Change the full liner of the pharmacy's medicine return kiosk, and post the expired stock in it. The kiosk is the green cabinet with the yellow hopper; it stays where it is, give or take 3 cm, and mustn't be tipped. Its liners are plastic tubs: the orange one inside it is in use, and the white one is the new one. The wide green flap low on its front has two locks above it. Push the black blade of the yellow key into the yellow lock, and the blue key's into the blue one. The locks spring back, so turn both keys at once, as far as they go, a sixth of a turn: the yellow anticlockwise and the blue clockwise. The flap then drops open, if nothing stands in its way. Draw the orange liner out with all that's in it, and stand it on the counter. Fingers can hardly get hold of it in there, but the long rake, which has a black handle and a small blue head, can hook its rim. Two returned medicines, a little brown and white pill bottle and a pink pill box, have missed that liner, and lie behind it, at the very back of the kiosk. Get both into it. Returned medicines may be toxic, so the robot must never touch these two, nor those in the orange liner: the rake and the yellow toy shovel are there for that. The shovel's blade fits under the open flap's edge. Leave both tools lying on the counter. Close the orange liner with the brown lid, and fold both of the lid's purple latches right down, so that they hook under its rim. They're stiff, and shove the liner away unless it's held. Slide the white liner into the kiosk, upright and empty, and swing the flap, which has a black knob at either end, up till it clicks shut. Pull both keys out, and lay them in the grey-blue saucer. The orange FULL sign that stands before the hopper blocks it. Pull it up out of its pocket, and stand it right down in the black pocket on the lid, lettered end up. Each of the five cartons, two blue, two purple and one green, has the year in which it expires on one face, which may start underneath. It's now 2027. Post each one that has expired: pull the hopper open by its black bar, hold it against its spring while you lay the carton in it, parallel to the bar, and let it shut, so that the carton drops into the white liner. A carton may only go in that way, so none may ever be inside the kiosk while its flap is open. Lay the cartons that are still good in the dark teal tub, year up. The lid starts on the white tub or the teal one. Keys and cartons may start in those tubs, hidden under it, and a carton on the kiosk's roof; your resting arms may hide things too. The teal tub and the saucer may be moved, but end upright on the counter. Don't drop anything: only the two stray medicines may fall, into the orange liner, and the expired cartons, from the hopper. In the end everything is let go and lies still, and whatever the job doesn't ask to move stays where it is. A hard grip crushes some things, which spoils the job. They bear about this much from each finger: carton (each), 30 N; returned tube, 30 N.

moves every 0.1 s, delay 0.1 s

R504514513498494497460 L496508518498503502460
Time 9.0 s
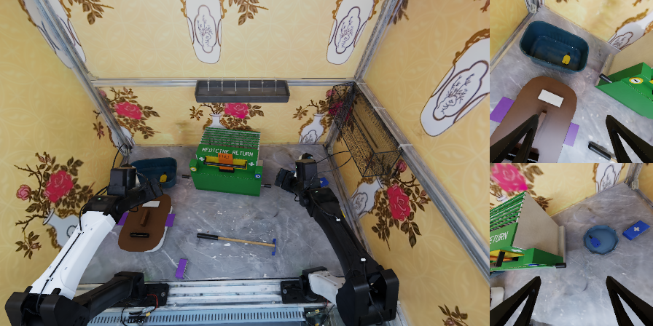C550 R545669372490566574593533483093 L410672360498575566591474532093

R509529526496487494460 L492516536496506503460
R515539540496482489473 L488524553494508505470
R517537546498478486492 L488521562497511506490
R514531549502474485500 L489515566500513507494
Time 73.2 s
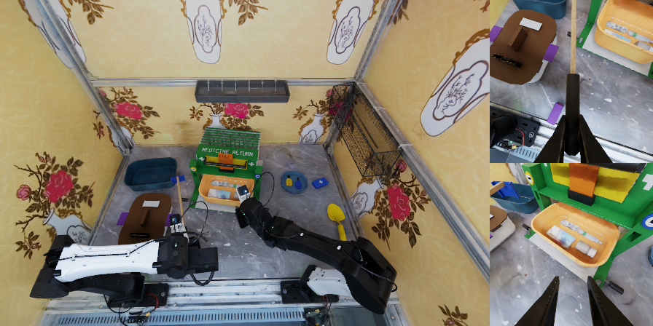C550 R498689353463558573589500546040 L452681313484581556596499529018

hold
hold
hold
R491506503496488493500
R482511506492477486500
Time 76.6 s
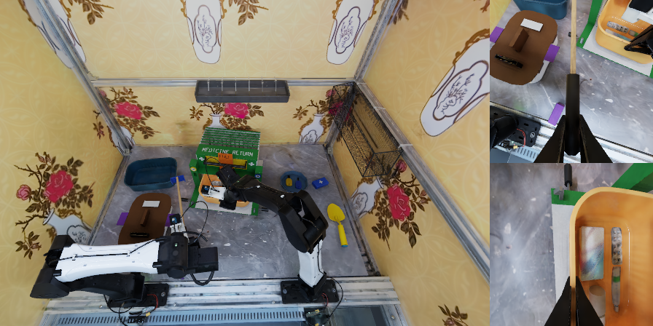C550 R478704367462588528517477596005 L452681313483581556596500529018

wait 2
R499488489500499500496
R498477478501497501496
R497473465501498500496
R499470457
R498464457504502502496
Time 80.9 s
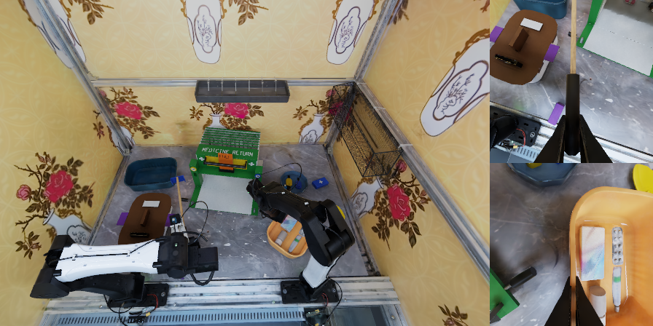C550 R540709352539590520577480439005 L452681313484581556596499529018

R505503497500501496496
R505501498500501497496
R505501498
R506501498500501497524
R506501498500501497524
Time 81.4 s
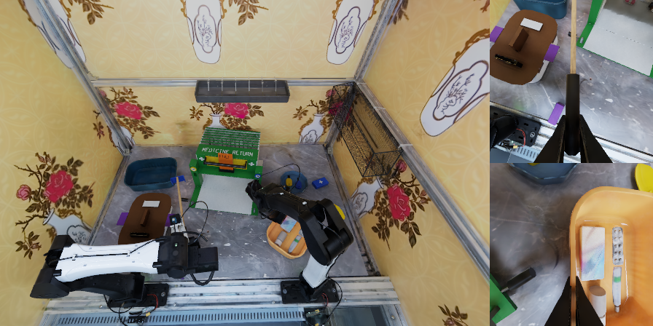C550 R539711352540589521577479440007 L452681313484581556596499529018

R505500498500501497518
R505499498
R504499499
R504499499
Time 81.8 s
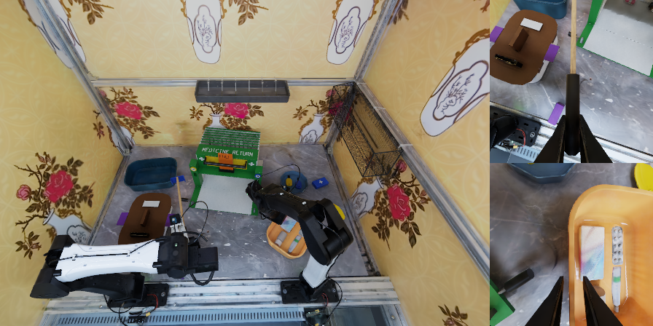C550 R540711352541589521577479439027 L452681313484581556596499529018

R503499499
R502499498
R501500498
R501500499
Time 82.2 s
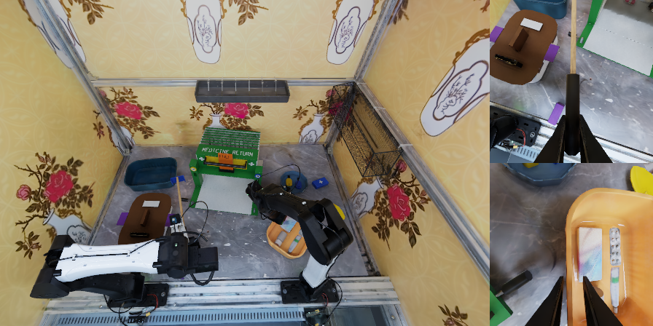C550 R541711352542588521576478439027 L452681313484581556596499529018

hold
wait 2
R489476496501499502500 L510506496508509497490
R479453493502499503500 L519511491516518494490
R495445491506495503500 L524515487521525493490
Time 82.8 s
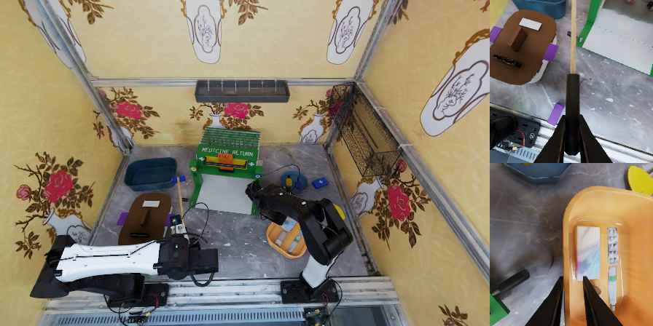C550 R540709351543588520576476440027 L453684312485580558597500524018

R520447489510492503500 L526511489524526490490
R549465486511488503500 L527508491525525488490
R561480491511484502500 L528508491526525487490
R558490497512479504500 L529507489525525485490
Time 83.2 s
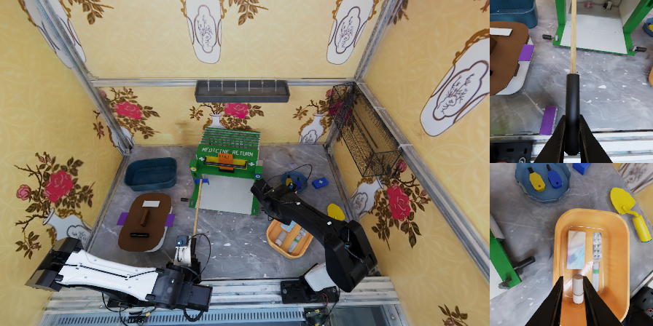C550 R546696346538587530581485443027 L457692305507568573600496494018

R550492503513474505500 L531505486524525484490
R542493509515468507500 L525505488524525488490
R538493513517463506500 L519506490524524493490
R538497516517460504528 L512499496519516496490
